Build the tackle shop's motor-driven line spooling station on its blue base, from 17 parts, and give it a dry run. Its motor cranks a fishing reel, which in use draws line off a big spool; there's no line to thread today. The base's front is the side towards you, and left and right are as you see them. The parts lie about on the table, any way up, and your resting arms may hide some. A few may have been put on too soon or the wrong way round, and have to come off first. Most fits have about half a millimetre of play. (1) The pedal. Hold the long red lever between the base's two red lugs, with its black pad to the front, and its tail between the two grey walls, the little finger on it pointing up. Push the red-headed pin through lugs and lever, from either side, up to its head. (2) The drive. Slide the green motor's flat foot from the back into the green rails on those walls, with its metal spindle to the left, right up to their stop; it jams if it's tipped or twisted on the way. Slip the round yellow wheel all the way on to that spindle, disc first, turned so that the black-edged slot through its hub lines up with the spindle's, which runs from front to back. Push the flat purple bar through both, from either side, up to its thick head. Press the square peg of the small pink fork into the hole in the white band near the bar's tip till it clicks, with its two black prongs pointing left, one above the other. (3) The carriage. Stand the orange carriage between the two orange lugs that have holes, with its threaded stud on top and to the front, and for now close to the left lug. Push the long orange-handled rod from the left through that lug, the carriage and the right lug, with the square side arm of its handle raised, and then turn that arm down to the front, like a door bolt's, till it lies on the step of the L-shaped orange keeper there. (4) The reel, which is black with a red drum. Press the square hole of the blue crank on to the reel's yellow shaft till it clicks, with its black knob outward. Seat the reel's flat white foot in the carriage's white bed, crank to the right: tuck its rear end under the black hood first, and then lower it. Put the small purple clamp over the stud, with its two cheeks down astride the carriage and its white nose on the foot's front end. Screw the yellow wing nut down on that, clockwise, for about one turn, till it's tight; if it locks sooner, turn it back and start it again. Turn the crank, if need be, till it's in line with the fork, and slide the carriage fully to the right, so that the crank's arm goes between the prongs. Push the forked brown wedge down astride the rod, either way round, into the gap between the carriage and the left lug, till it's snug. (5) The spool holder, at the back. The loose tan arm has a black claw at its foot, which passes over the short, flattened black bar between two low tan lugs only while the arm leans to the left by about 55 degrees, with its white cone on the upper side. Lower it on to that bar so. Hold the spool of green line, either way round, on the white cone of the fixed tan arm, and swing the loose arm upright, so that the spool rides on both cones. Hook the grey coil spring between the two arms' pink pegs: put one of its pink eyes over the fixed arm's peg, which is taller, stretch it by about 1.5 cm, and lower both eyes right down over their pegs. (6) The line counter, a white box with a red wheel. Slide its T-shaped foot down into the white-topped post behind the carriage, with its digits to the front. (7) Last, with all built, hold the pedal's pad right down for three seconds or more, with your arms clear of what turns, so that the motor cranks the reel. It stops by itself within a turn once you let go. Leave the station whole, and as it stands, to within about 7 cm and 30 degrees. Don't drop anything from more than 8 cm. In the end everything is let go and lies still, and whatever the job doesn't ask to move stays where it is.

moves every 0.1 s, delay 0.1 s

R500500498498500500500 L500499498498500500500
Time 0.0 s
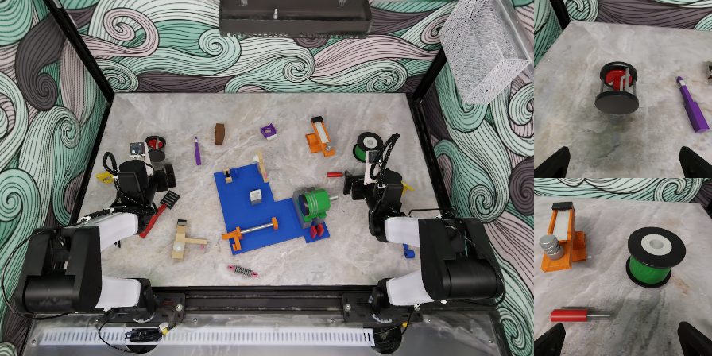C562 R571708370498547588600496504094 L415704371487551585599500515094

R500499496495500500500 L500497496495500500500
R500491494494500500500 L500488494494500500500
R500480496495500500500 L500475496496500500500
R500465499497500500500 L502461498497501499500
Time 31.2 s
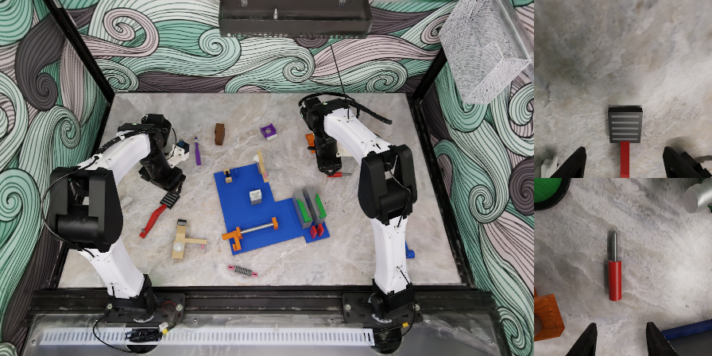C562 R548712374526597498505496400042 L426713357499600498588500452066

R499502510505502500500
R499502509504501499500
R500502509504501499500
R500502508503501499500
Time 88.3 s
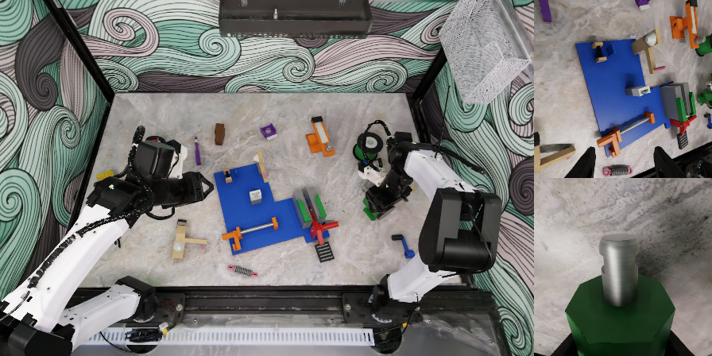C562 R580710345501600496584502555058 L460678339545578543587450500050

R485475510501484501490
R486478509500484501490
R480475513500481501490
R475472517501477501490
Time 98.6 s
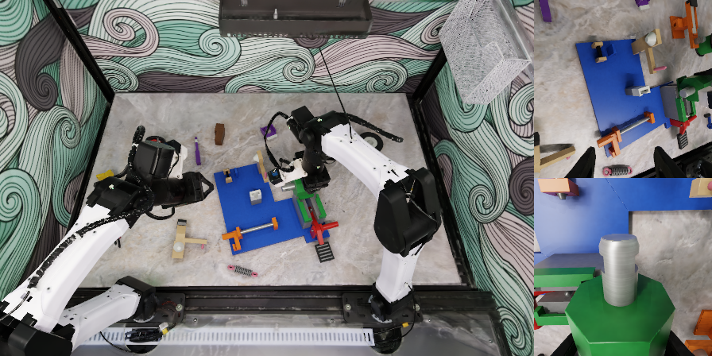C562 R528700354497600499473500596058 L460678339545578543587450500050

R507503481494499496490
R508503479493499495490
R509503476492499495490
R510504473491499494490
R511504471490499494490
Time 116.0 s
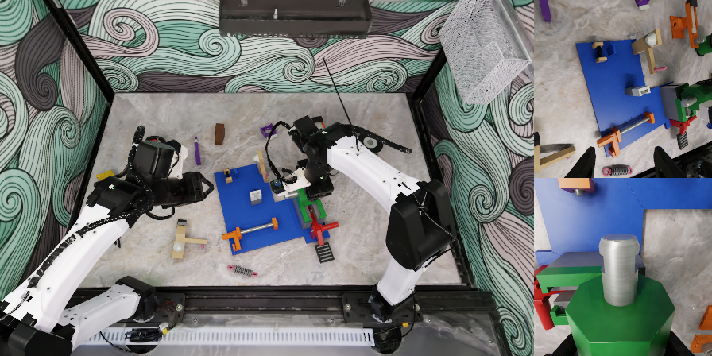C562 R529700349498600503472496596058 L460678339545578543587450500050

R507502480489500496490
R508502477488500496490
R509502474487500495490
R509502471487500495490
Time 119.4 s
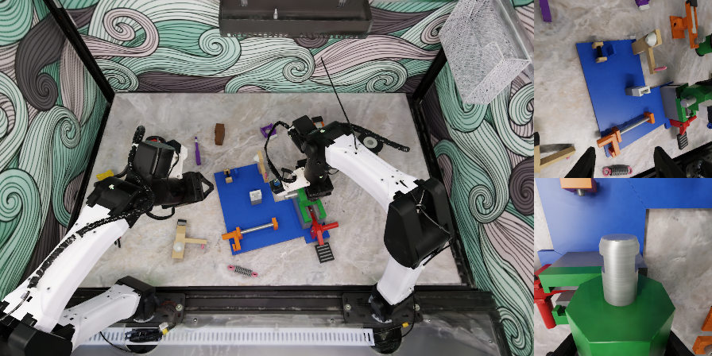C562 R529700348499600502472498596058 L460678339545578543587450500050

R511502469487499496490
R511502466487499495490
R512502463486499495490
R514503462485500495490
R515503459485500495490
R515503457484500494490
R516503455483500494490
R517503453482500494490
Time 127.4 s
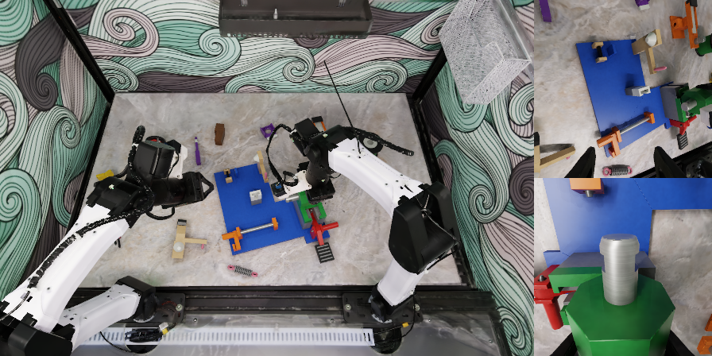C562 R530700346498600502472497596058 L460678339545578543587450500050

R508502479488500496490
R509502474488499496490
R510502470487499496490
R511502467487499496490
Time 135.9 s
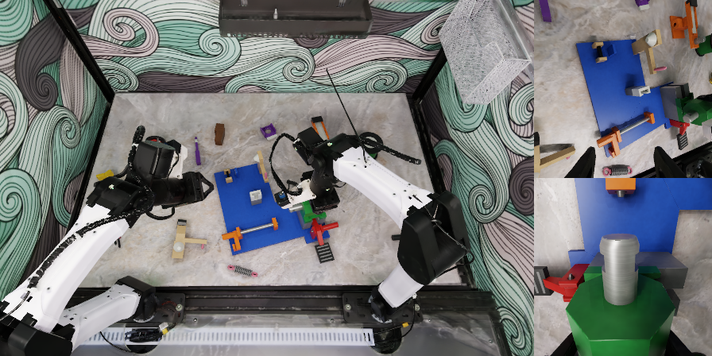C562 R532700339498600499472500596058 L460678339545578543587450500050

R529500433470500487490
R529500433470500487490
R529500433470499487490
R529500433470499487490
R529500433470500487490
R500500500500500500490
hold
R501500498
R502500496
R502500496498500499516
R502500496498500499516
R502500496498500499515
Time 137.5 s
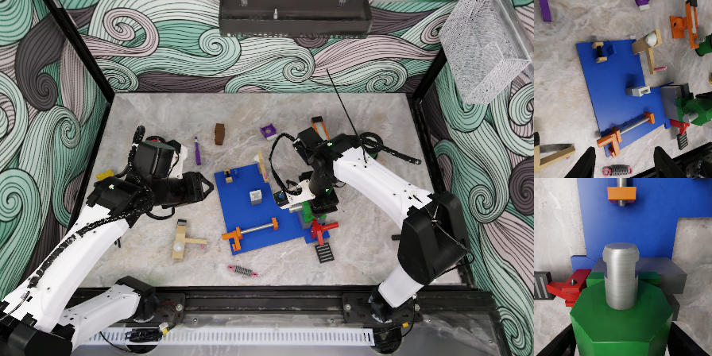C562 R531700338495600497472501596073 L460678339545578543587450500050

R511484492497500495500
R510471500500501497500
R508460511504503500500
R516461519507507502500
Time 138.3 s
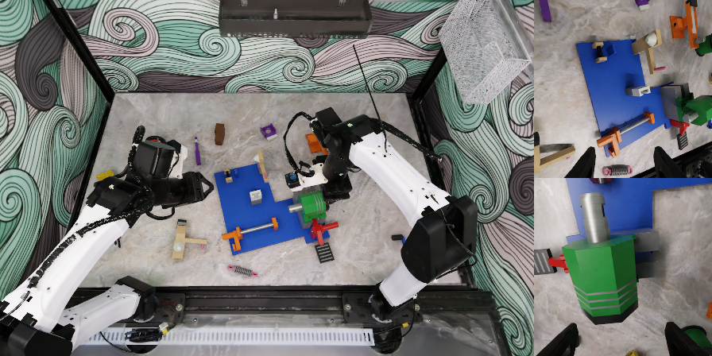C562 R538688344494600501484498599071 L460678339545578543587450500050

R520489528515509506500
R521493531517509506500
R526499531517510505500
R530503532517511505500
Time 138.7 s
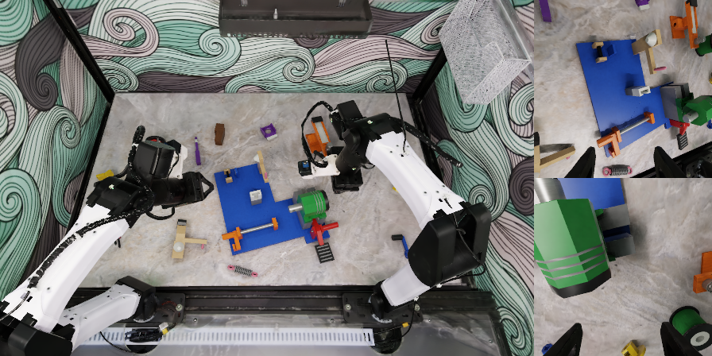C562 R546688351491599512496487599065 L460678339545578543587450500050

R532503531517512504500
R534503530518512504495
R535502528519512503495
R535501526519511503500
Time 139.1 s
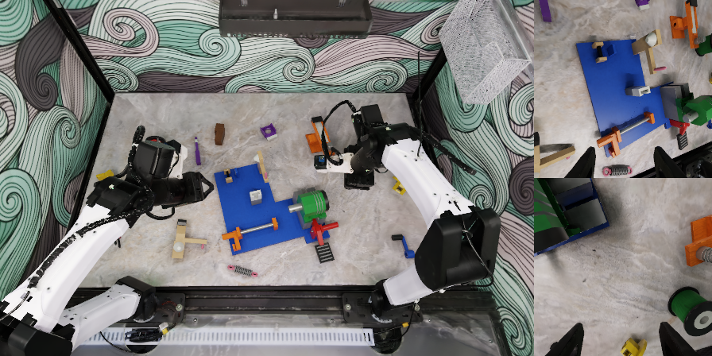C562 R556693356491597521509480598062 L460678339545578543587450500050

R537500524520512502500
R539500523520512502500
R539499521520512501500
R540497520521512500500
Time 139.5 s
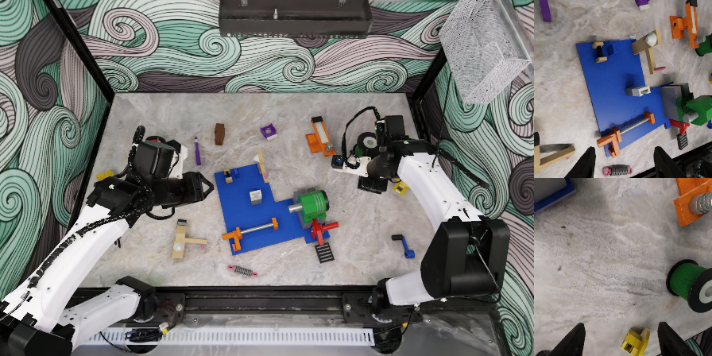C562 R569698359494595531523471593061 L460678339545578543587450500050

R540497518521511500500
R540496516521511499500
R541495513520511498500
R541494510521511497500
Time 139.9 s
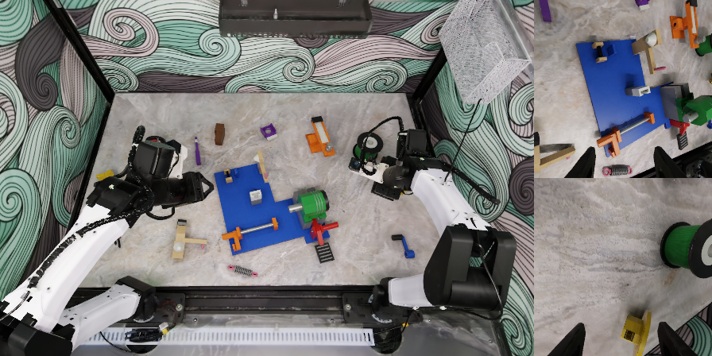C562 R581703359499591541536462585061 L460678339545578543587450500050

R540493509520511497500
R538493506519511496500
R534491506518509496500
R530490505517508496500
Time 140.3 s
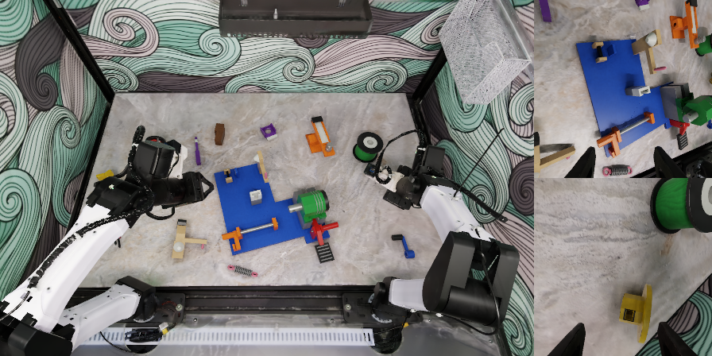C562 R594708355507587549547454575061 L460678339545578543587450500050

R524487507516506496500
R519487507514505496500
R515488506512504496500
R514489504510503497500
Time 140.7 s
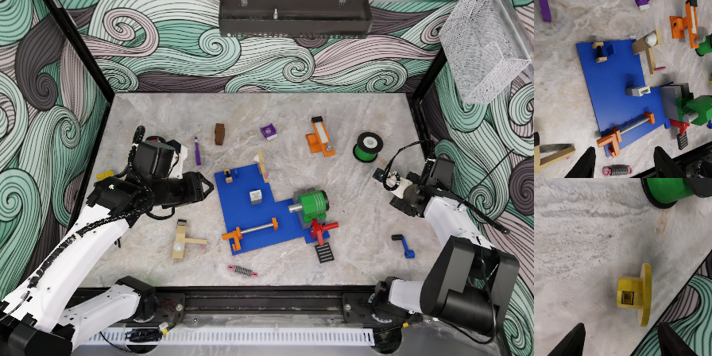C562 R599709353511584553550450570061 L460678339545578543587450500050

R513489504509503497500
R513489504509503497500
R512490504509503497500
R512490504509503497500
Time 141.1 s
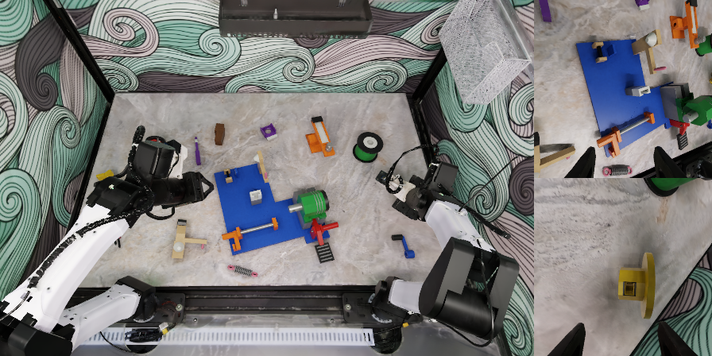C562 R601711351513584553552449568061 L460678339545578543587450500050

R511490504509503497500
R510488506509502497500
R508486508509501497500
R507485509509500497500
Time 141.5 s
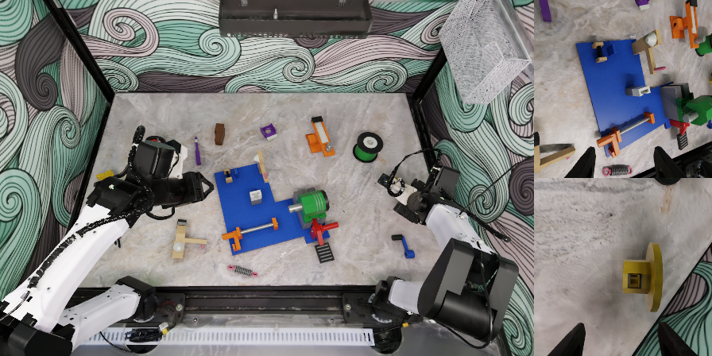C562 R602712350514584552554449567061 L460678339545578543587450500050

R507485510509500497500
R507486509508500497500
R506486509508501497500
R505488508507500497500
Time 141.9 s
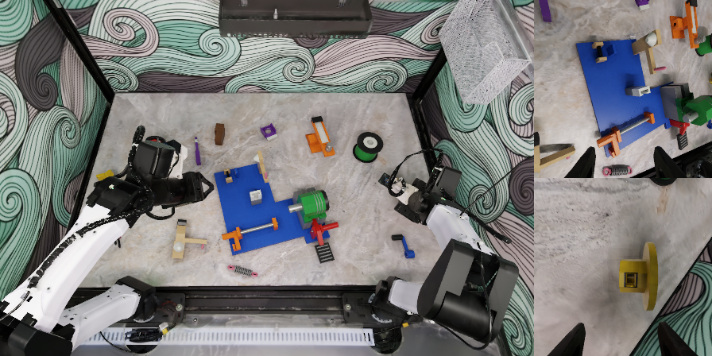C562 R603711350515583554554447566061 L460678339545578543587450500050

R504492506505500498500
R502497504503500499500
hold
hold
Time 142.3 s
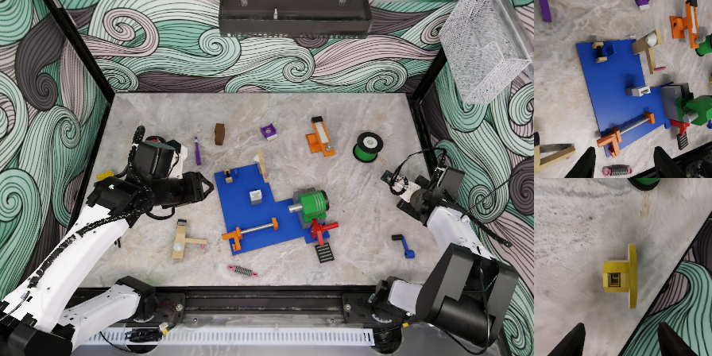C562 R604708352517579559553442563061 L460678339545578543587450500050

hold
hold
R499502502
R498504506500501499500
R498505508
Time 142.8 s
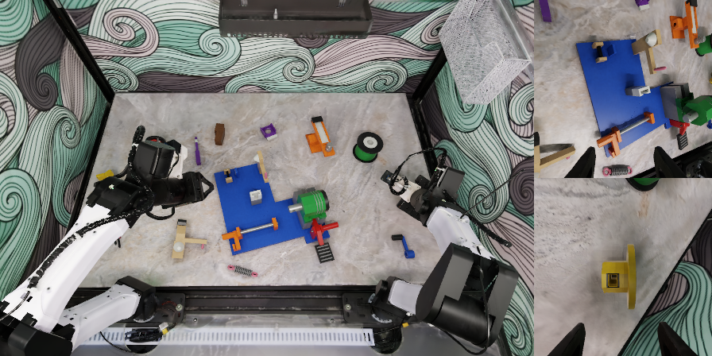C562 R604708352517579560552442562061 L460678339545578543587450500050

R498508509501501499500
R502514512
R504518515
R505518515
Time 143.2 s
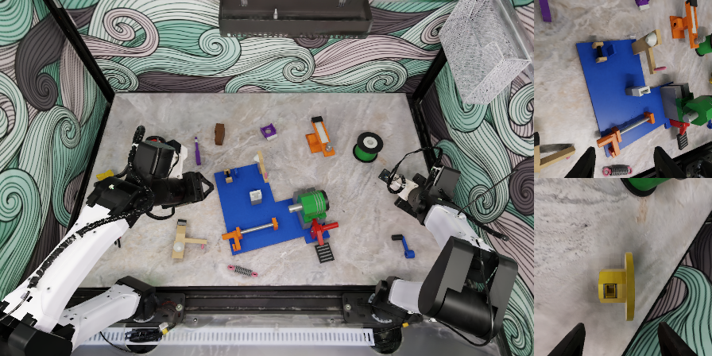C562 R604711356516578560552441562061 L460678339545578543587450500050

R504515513
R504510511
R504508509
R503509507499502499500
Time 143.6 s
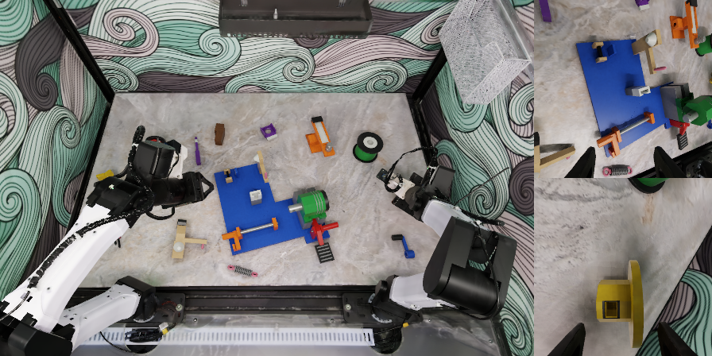C562 R605715359517578561552441562061 L460678339545578543587450500050

R502510505
R502511505
R502508505
R502507506499502500500
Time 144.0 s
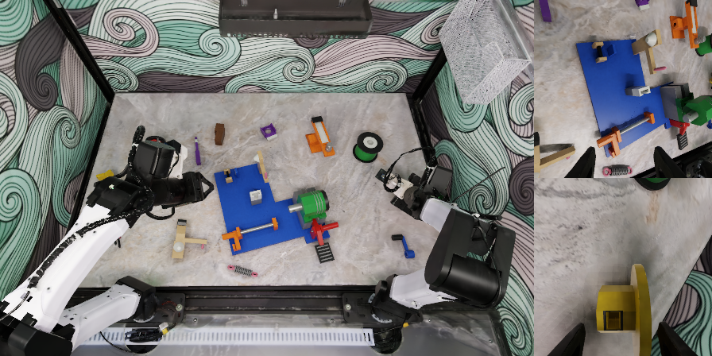C562 R605718359516579560552442562061 L460678339545578543587450500050

R502506505
R501506504
R501503504
R501502504
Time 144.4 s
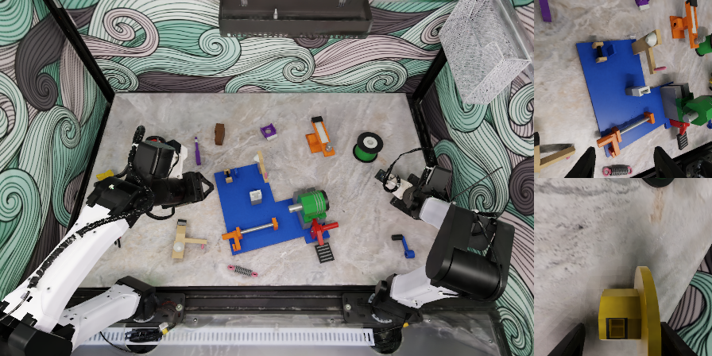C562 R605720360516579559553442562061 L460678339545578543587450500050

R501502503
R501503503
R501503502
R501502502
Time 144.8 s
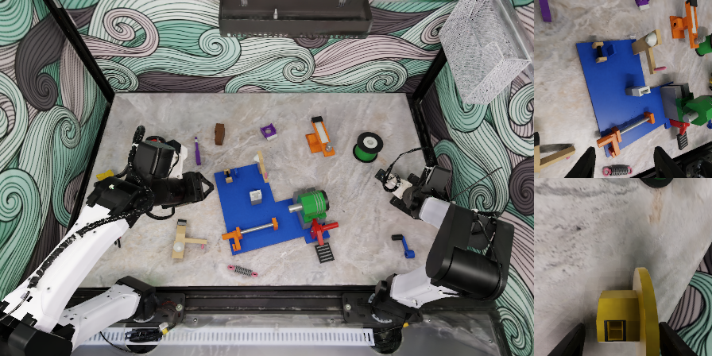C562 R605720360516579559553443563061 L460678339545578543587450500050

R502499503
R502499502
R502499502
hold
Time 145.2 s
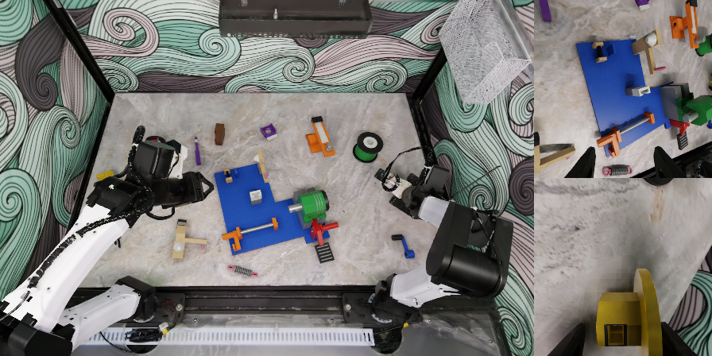C562 R605720360517579559553442562061 L460678339545578543587450500050

R501499501499499500460
R501499500499499500460
R501499500499499500460
R500500498499499500467
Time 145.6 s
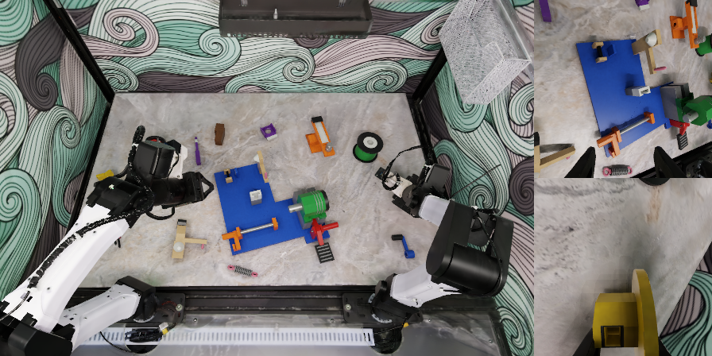C562 R606720361518579559553442562034 L460678339545578543587450500050

R500500499499499500467
R500499499500499500467
hold
R499497498499500501490 L508496508502499496500
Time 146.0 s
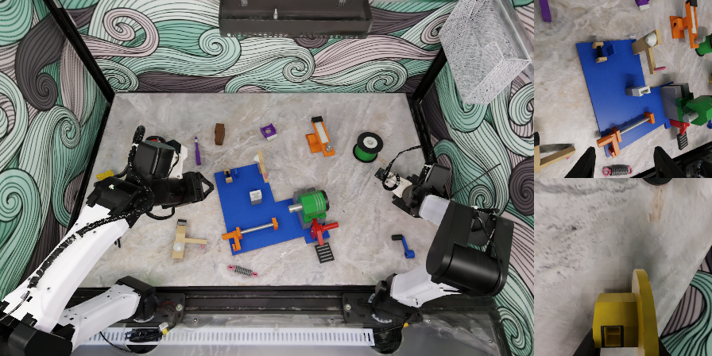C562 R606720361517580558553443563034 L460678339545578543587450500050

R498495497 L515492515503498491500
R498493495497500501490 L522489523505497487500
R497491494497500501490 L527486526506497485500
R494481501501501503490 L533485529506498482500
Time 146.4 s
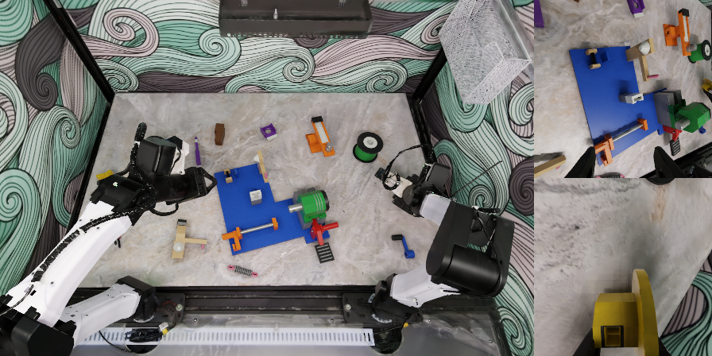C562 R605720360516582556553445565034 L464677344549574547583444501050

R491472509506502504490 L537485531506498479500
R491468513509503505490 L535486530505498480500
R484471518511502508490 L533487525504499481500
R479476519511502511490 L530487521504499482500
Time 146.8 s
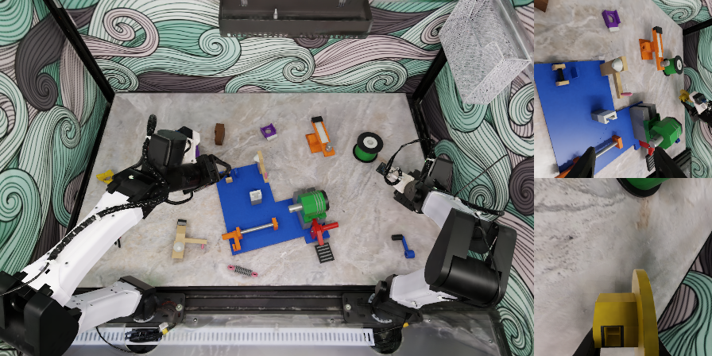C562 R604713362515579559556444561034 L474675352559563550573432501050

R475479520512502513490 L528488518503500483500
R474477522513502513490 L528489517503500484500
R469473526515502515490 L532488517502501482500
R465468530518502516490 L536488518502502479500
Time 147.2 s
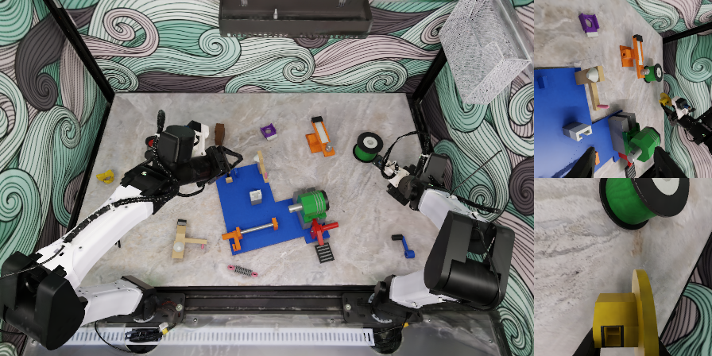C562 R596711366507578563563448558034 L481673357566554552563422501050

R468468529518501515490 L533488515502502480500
R466466528518501516490 L533487513502503480500
R464465526517500518490 L534484511502504479500
R466466524516500517490 L531484510503504480500
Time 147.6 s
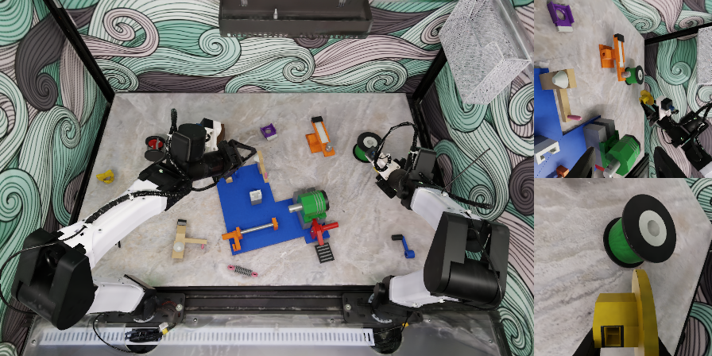C562 R587708371498572569569451553034 L490673361574545551551414501050

R463465522516499518490 L531485507502505480500
R461463522516499519490 L531485505502506479500
R464464519515499517490 L528485503502506481500
R461463517514498519490 L528486502503506481500
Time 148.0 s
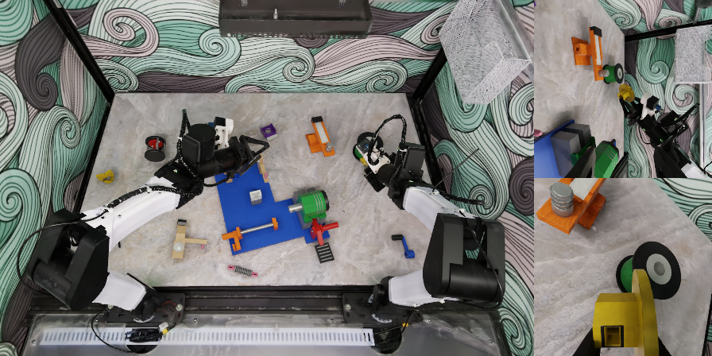C562 R574703376485565575576460551034 L500672364583530547534406501050

R460462515513497520490 L528486502504506481500
R463463514513497519490 L526487502505506483500
R461461512512496519490 L526491503507506485500
R459459511512496521490 L527492504509506486500
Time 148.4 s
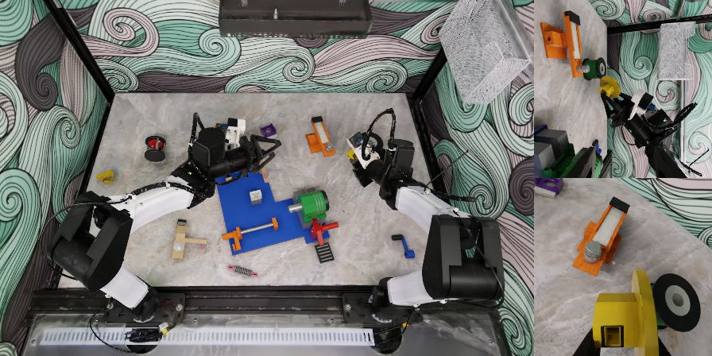C562 R563699378473559577581470551034 L508672366588519544521402499050

R462461509511496519490 L524491504509505487500
R460459507511495520490 L525494508510504488500
R459458505510495520490 L525491512512503489500
R463459505510495519490 L523489513513502490500
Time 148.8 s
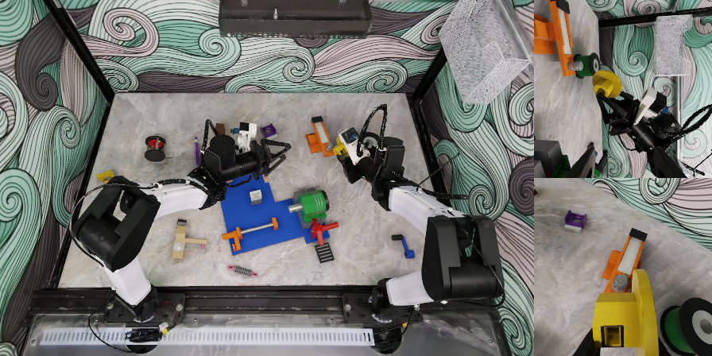C562 R552695378461552576582483554034 L515678368591511541515401495050

R466461503510495517490 L520493511511502492500
R472462503510496515490 L516495509509501493500
R475464502509496513490 L514497508507501494500
R478466501509496512490 L512499507506500495500
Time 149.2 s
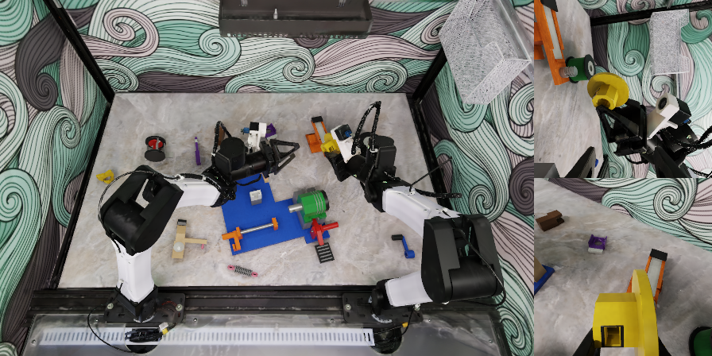C562 R544692378453547575582491557034 L520681370592507539512401491050

R483468502509497510490 L509496505505500496500
R485469502509497509490 L506491504505500496500
R485471501509497507490 L504487504505499496500
R485472501509496507490 L503486504505499496500
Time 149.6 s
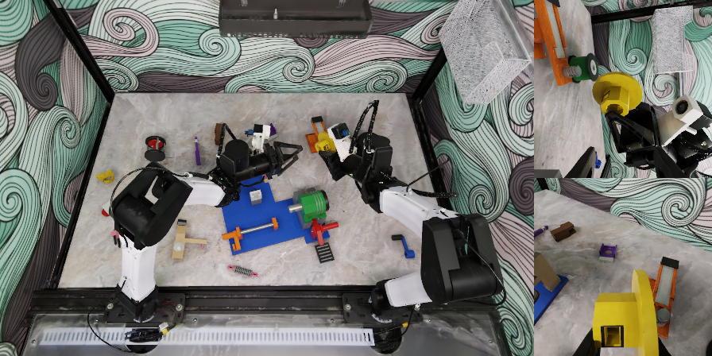C562 R540690378449544574581497558034 L522684371592507538511401490050

R485472500509496506490 L502488504505499496500
R486472500509496506490 L502489504504499496500
R487473500508497506490 L502489504504499497500
R489473502509497506490 L502491503503499497500
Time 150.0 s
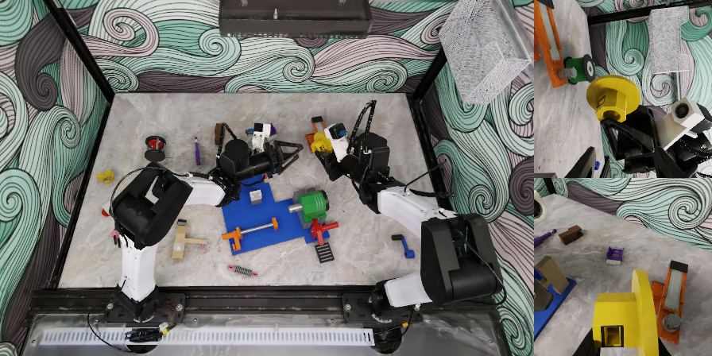C562 R537690377446543572580499560034 L522683371592505538510401488050

R492473503509498505490 L501494502502499498500
R494473503509499504490 L501498501
R494474503509499504490
R494474503509499504490
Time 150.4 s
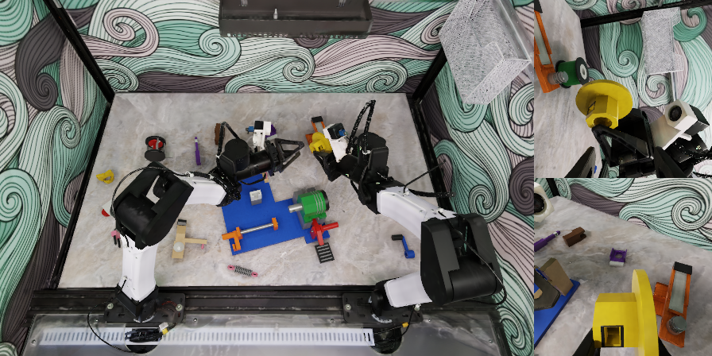C562 R536689376445542572579500561034 L523681371592501539508401486050

R495474503509499504490
R496477503509499503490
R497483503507499502490
R498491502503499501490
